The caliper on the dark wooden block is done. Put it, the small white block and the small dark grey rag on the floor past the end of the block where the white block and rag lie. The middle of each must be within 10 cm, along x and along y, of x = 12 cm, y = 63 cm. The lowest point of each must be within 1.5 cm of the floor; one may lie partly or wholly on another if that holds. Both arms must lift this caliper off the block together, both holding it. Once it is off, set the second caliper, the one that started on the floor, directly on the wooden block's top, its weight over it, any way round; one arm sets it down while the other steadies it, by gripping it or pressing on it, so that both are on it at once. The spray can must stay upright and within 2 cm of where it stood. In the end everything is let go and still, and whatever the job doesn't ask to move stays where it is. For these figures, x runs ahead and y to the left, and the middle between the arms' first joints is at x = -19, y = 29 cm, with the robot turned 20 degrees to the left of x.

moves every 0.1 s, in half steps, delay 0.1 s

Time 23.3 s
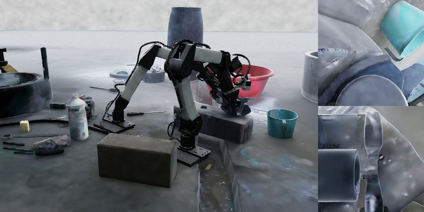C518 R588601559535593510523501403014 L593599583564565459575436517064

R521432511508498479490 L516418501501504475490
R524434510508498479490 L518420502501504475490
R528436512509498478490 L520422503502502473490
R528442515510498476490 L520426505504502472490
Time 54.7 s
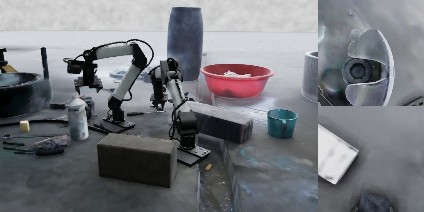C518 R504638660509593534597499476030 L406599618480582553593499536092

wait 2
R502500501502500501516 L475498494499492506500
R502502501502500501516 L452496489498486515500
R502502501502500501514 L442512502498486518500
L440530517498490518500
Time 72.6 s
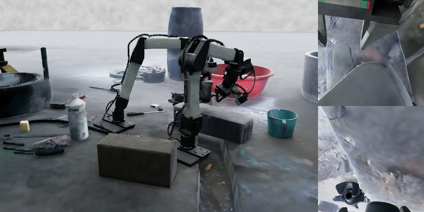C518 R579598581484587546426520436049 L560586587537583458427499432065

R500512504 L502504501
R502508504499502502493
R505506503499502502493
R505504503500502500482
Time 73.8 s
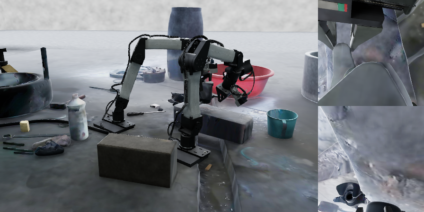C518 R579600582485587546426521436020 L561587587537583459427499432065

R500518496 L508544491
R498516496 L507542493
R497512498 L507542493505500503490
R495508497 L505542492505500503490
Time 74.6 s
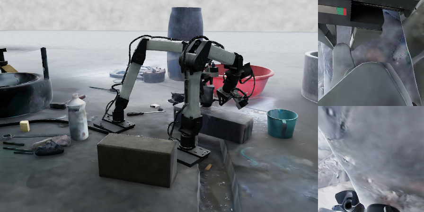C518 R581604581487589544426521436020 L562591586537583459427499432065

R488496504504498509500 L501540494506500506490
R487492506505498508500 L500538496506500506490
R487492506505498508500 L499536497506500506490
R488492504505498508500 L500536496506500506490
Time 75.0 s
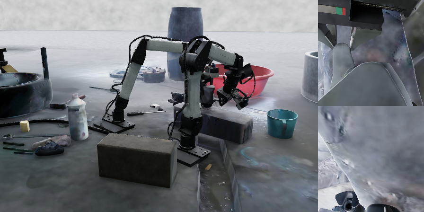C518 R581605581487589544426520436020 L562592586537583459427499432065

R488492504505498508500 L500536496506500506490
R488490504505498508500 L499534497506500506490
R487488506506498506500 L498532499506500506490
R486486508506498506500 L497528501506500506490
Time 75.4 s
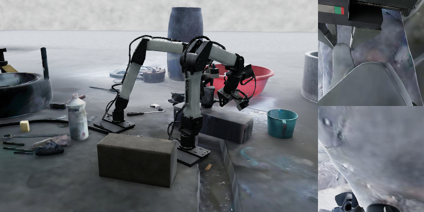C518 R581605581486589543426519436020 L563593586537583459427499432065

R486486508506498506500 L497528501506500506490
R486486508506498506500 L497528501506500506490
R486486508506498506500 L497528501506500506490
R486486508506498506500 L497528501506500506490
R486486508506498506500 L497528501506500506490
R486486508506498506500 L500514500506500506531
R486486508506498506500 L502500501506500506531
R486486508506498506500 L499502502505500508526
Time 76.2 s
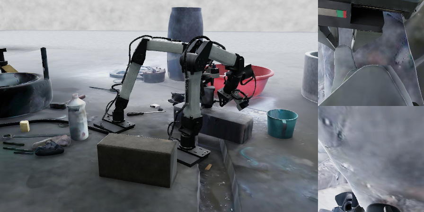C518 R581605581486589544425519436019 L566590585542581459427504432081

R487488506 L460546511504498531500
R488490504 L419596516505498557500
R488490504 L396612516506500570500
R488490504 L396612516506498570500
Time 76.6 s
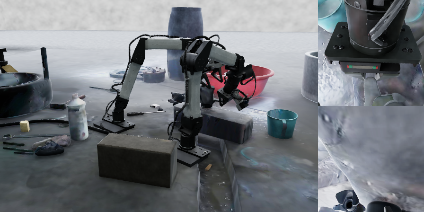C518 R581605581485588545425519437019 L572580583554573458427516434093

R488490504 L401612516506498570500
R486490503 L411582525505496560500
R485490502 L421556533506494551500
R480490497500496504523 L412534535505492545500
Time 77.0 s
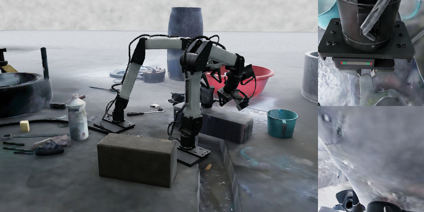C518 R581605581485588545425519437019 L571579583552574458426515435093

R474488493499494506523 L398524531506492544500
R469482474493490507523 L394516531505492541500
R474476458486486503510 L403508531507492535500
R495460447488488497505 L411534529506492539500
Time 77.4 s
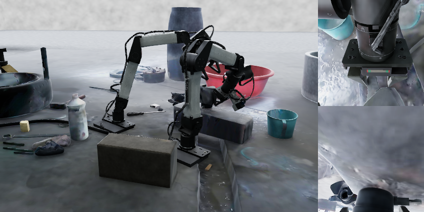C518 R575603581475585547425514435049 L568566583559568458428523435093

R510452443491490492500 L418568529505492548500
R524456442491496488500 L424596528504490554500
R529472454491496485500 L433612529504490559500
R532482463490498482500 L434618530504490561500
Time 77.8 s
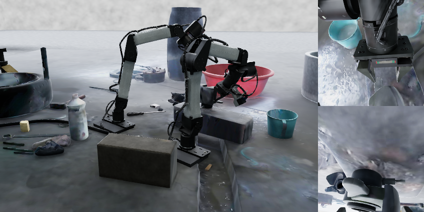C518 R575595577471584547427512433052 L565556583565563458430529435093

R538488469491500480500 L437622529504490561500
R544492471492504479500 L437622529504490561500
R546496475490504478500 L437622529504490561500
R544498475489504479500 L437622529504490561500
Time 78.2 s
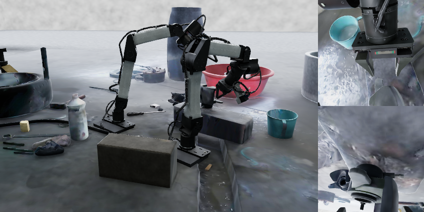C518 R577592575473583548426514434052 L565556583566563458430530435093

R544498478489504479500 L437622529504490561500
R545500476489504479500 L437620529504490561500
R544504475489504479500 L436616526504492559500
R540506478488504481500 L439602519504494554500
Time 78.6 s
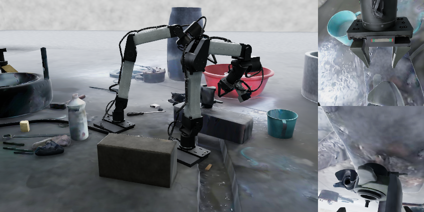C518 R579590574476583550425516436052 L564559585563566459430527434093

R537508478487502483500 L444584510504496547500
R536508480487502483500 L453564504502498539500
R533510481487502483500 L460556501499498535500
R533512481487502483500 L463548498498500529500
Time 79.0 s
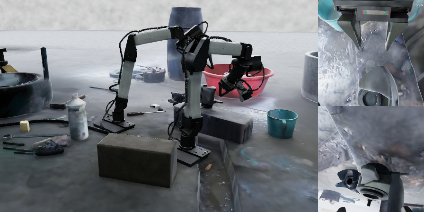C518 R580589574477583550425517436052 L561565587557572462429521433093

R532512480487500483500 L469538497499500525500
R532512480486500484500 L472524496498500518500
R530512481486500484500 L479512496499500513500
R528514482488500485500 L485506498499500506500
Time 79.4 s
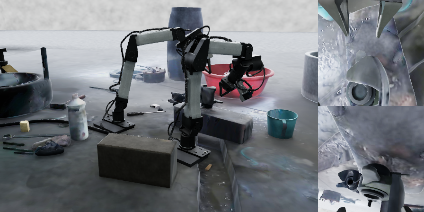C518 R581589573478584550425518436052 L558570587550578462428514432093

R521514485489500488500 L492502497
R518512490491500492500
R513510494494500494500 L499494497
R508506498 L501494498
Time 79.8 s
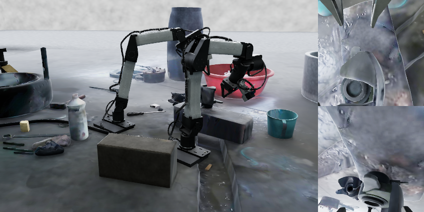C518 R583590572481587546426518436052 L556571587548579462427512432093

R504500500 L501494498
L501494498
L501494498
L501494498
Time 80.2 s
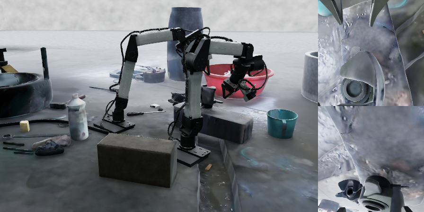C518 R584591571483588545426519435052 L556571587548579462427512432093

L501494498
L501494498
L501494498
L500494500
L500494500
L501494498
L501494498
L500494500
L500494500
L501494498
L501494498
L501494498
L500494500
L500494500
L498496499
L498496499
L498496499
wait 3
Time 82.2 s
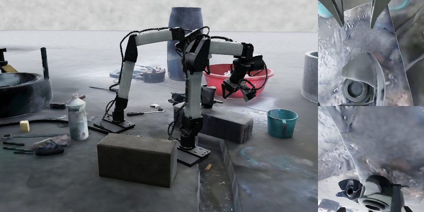C518 R584590571483587545426519435052 L556570587549578462427513433093

done
